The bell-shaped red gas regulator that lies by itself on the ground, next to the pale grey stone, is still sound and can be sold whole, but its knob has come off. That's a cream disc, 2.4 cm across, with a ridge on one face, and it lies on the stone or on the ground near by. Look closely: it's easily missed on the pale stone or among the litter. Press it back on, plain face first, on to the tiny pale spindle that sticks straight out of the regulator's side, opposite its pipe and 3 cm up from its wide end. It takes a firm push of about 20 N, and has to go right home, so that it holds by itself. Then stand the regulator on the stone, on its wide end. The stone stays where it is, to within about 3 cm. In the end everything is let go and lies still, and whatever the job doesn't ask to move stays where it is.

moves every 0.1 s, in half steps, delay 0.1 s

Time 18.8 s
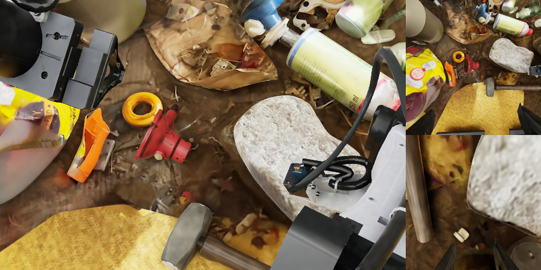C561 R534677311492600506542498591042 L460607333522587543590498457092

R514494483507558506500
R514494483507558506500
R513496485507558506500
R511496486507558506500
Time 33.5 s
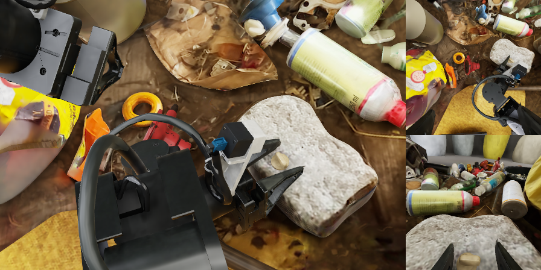C561 R512671337586515549551488415046 L459609335523587543589499455092

R495458522501496546500 L505542520503556507500
R495452527508500551500 L508542518505562506500
R493448534510502550500 L511550519507564506500
R493444538510502550500 L514554520506564504500
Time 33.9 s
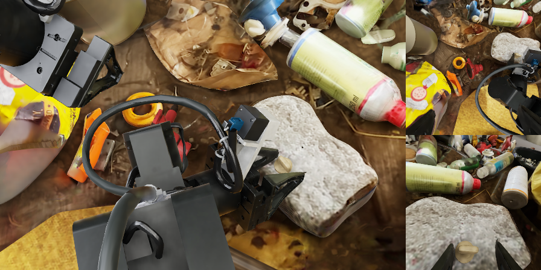C561 R511672334579540545556479420046 L458616341529587539577502436092

R490442542509502549500 L515564519504564505500
R491438544506502548500 L517568519504564505500
R491438544505502546500 L517576519504564505500
R491440544503500545500 L517578519504564505500
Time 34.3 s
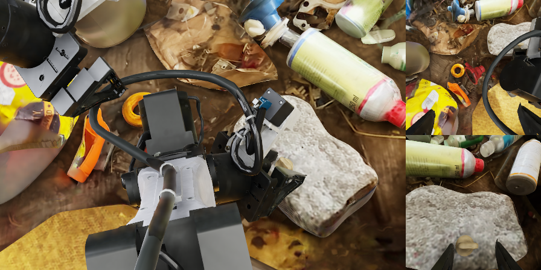C561 R511672334568564537560482422046 L459626345537588531557506418092

R491442544503500545500 L515580519504564505500
R491442544500498544500 L515582519505564502500
R493444543499498542500 L515584518505564502500
R493452543497496541500 L513584514505564502500
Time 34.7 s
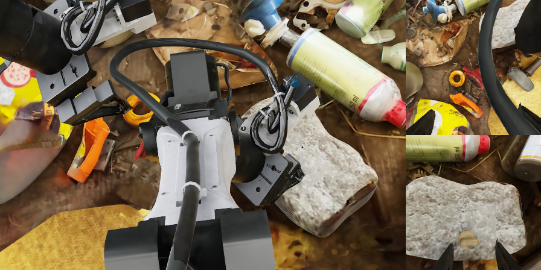C561 R510671334551582526562486423046 L461639350541589521531508405092

R494462540491494539500 L510584513505562502500
R495472537489492538500 L508586514506562499500
R495472537489490538500 L506586513506562499500
R495470537491490539500 L504586509506562499500
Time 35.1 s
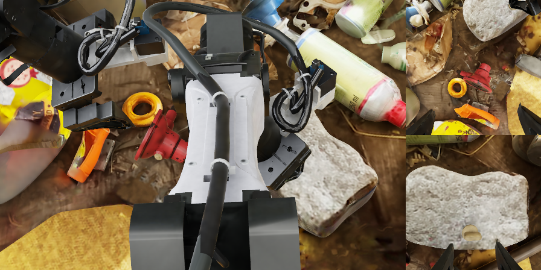C561 R509670334531594513563490423046 L461654353543590510503510401092

R498470538492490536500 L502580505506558499500
R498472538497490532500 L500570504505552498500
R500472538501490526500 L499558503505544496500
R501472535502490519500 L499548503505538496500
